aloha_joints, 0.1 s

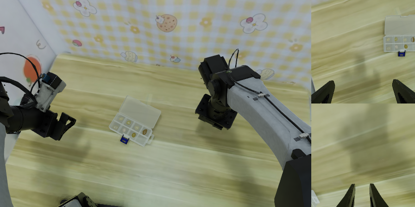R joints 22 103 76 -63 -1 47, 302 -102 75, 0 2 -100, -42 -91 -1, 24. L joints 37 74 64 -65 24 56, 250 329 169, 43 -19 -88, -38 -92 1, 92. Camera 61 10 723, 40 9 -91, 11 -99 -5
[0.639, 1.300, 1.116, -1.128, 0.419, 0.972, 0.99, 0.391, 1.806, 1.329, -1.091, -0.019, 0.821, 0.26]

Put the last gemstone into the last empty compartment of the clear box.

[0.639, 1.300, 1.116, -1.128, 0.419, 0.972, 1.00, 0.262, 1.737, 1.302, -1.109, -0.024, 0.657, 0.27]
